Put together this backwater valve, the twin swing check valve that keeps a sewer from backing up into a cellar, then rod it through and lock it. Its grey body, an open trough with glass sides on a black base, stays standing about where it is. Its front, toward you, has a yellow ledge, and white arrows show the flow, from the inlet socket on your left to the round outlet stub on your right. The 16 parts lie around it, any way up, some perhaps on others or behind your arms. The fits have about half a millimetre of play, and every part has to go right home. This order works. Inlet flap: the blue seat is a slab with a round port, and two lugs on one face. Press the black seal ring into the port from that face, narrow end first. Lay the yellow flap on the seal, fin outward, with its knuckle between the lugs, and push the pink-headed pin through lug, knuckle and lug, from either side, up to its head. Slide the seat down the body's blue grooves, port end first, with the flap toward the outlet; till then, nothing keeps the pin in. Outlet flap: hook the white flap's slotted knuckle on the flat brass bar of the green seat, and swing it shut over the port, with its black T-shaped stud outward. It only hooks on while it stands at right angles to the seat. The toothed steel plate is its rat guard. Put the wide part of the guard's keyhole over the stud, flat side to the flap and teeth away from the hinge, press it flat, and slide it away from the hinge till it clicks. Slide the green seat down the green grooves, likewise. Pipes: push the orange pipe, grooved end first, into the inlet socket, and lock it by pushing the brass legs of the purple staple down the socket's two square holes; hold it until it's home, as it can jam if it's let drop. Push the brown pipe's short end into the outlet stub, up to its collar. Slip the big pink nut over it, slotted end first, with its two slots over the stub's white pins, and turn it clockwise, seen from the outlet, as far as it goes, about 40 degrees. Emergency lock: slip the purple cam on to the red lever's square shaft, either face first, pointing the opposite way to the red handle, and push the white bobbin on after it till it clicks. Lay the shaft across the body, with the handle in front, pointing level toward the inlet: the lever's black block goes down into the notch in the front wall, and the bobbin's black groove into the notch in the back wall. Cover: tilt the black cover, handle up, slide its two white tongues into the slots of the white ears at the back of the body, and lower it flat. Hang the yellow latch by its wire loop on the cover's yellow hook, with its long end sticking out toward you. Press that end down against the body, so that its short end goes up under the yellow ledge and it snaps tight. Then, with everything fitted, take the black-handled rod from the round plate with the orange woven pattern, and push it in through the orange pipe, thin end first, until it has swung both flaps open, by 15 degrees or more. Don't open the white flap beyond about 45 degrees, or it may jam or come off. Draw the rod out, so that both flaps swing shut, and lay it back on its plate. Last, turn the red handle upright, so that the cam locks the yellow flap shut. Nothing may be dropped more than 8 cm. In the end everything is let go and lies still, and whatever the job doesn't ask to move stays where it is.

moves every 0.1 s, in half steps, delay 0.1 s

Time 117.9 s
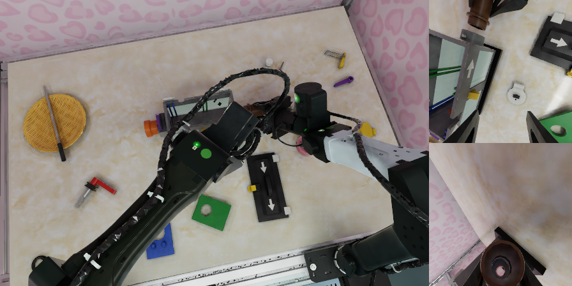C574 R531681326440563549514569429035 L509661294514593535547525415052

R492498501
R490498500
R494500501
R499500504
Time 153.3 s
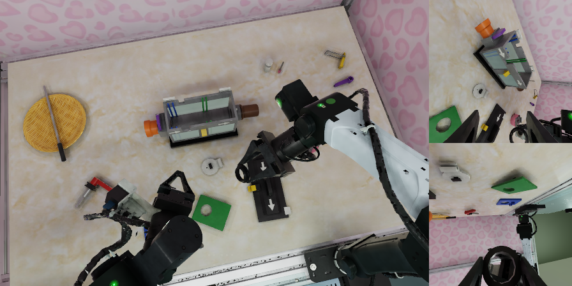C574 R519657276427555460544493411041 L481646274504558581541425552052

R480480498519482516490 L443498500483504513500
R480480500519482518490 L449492499484506511500
R480482498521482518490 L445488502482506511500
R478480498523478519490 L430480505482502511500
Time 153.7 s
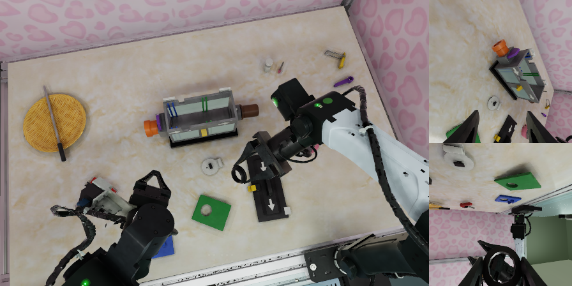C574 R517655275427554458552504415041 L468647274496565576543432560052

R480482500519482516490 L452478505486504508500
R480482500519482518490 L455480502486506510500
R480486500519480518490 L447484502484506509500
R478484498523478519490 L428480507484502511500
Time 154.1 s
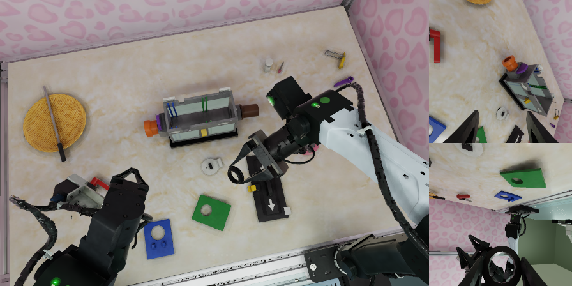C574 R514652274427553457558516420041 L456645275489569571544439566052

R480488500519482516490 L450480505488506508500
R480490500517482515490 L454478506488508508500
R480488500519480518490 L446480506486508508500
R476486500523478519490 L427474509486504510500
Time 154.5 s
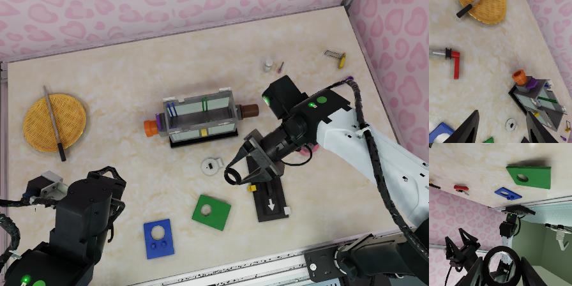C574 R512650274427553456563527427041 L445644275483573566545446571052

R480490500517482515490 L450478509489506506500
R478488500519480518490 L456482508486508508500
R474486499523476520490 L447486511484508507500
R474488499523476519490 L449484511486504508500
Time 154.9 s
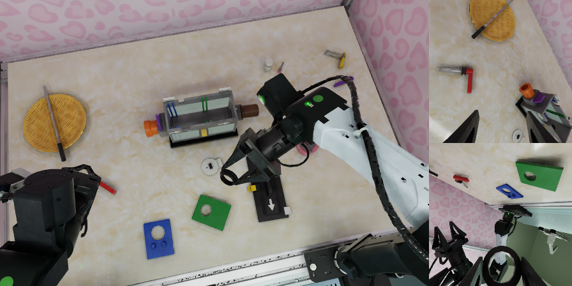C574 R510649273428553455567536435041 L435642275478575562545451575052

R470484496527474521490 L453484512489506506500
R468482496530470524490 L459484511489508506500
R464480497534466527490 L473486511491508502500
R462480495535464529490 L488488512496508501500
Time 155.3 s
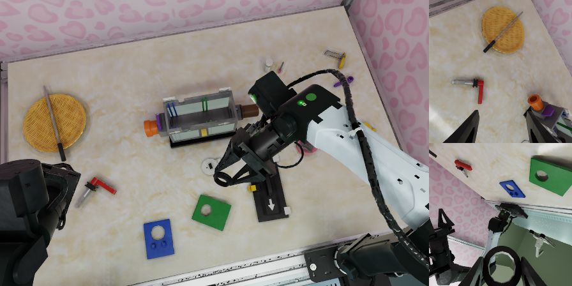C574 R506645272429552452571551451041 L423640276471578555544460580052

R463484493535464529490 L506490511498510498500
R463486491537464529490 L506490511500508498500
R463488493537464529490 L506490513501506496500
R463490493537464529490 L506490513501506496500
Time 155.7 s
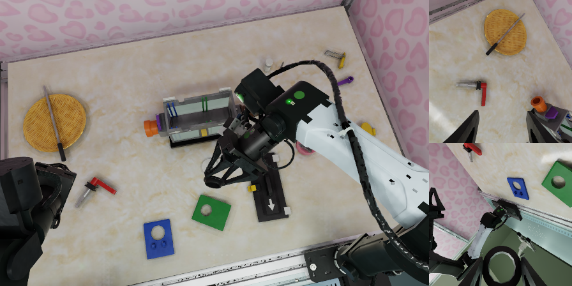C574 R502643270431552450571564470041 L422640275471579554546462580052

R462496495539464530490 L504490511
R463500493539464530490 L503494507
R465506493539464530490
R465508493541464530490
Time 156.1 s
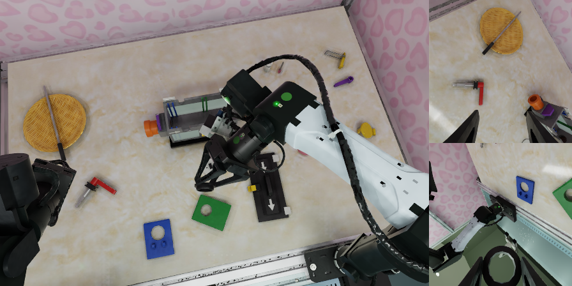C574 R497641267434552446564577497041 L423639277474579555547460579052

R464514495541464530490
R464516497543466532490
R464520499542466536490
R464522499542466538490
